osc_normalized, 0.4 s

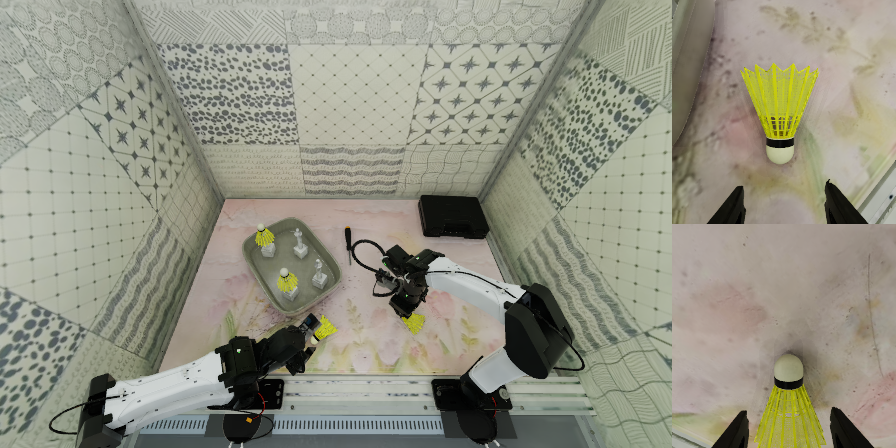R 217 -150 68, -1 -1 -100, 73 -69 0, 51. L 113 145 62, 42 -44 -79, -72 -70 0, 50. Camera -108 56 863, 64 1 -77, 0 -100 -1

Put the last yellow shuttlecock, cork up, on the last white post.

[0.037, -0.001, -0.147, 0.026, -0.025, 0.003, -0.09, 0.083, -0.104, -0.080, -0.080, -0.040, -0.008, -0.09]
